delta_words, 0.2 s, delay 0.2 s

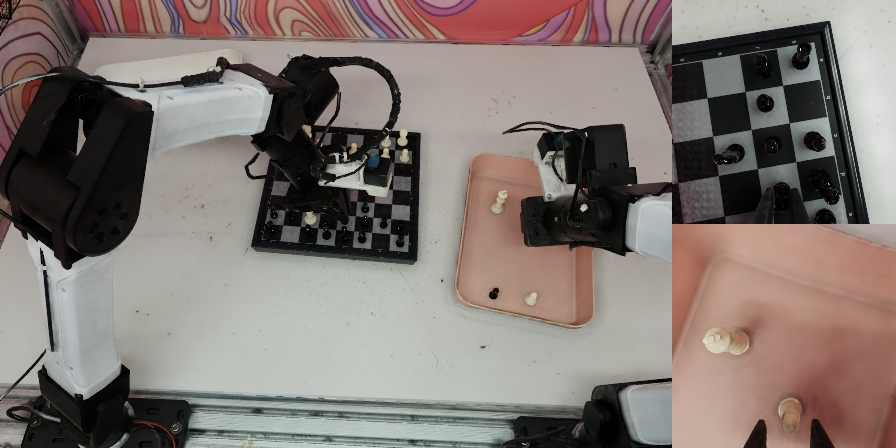R 286 663 417, -4 86 51, 100 0 8, 24. L 0 657 433, 48 87 -14, -27 0 -96, 7. Camera 708, -1 85 53, 100 1 0

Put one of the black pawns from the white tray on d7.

R right 1 down 10 away 2 tipnear 1 open 1 L right 2 down 4 ccw 1 close 7
